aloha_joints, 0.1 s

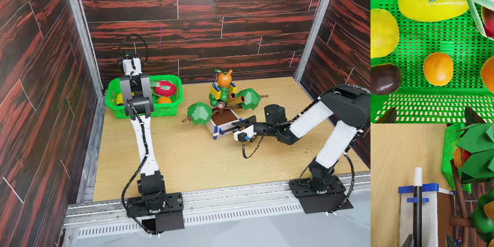R joints 35 88 20 46 -19 -79, 275 -50 85, 53 76 -37, 46 10 88, 32. L joints 7 126 116 -60 2 8, 508 364 119, 34 1 -94, -2 -100 -2, 76. Camera -462 256 835, 72 -9 -68, -12 -99 0
[0.116, 2.207, 2.030, -1.045, 0.035, 0.141, 0.81, 0.606, 1.541, 0.342, 0.808, -0.335, -1.380, 0.34]

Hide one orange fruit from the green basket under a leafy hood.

[0.177, 2.288, 2.034, -0.978, 0.236, 0.281, 0.82, 0.516, 1.407, 0.314, 0.624, -0.457, -1.231, 0.43]
